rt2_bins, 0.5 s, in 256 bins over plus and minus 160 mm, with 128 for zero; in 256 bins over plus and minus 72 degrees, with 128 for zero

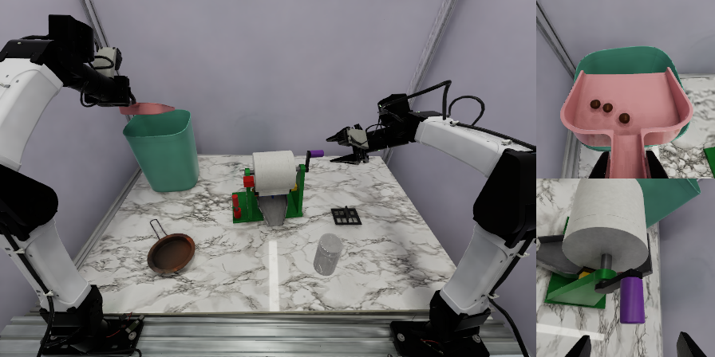R 412 -192 261, 27 83 -48, 78 10 62, 60. L 459 397 389, 80 0 -60, 0 -100 1, 24. Camera -176 7 636, 77 -1 -64, 0 -100 1

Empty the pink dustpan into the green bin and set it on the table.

0 128 128 128 128 128 128 93 128 128 128 128 129 128 255
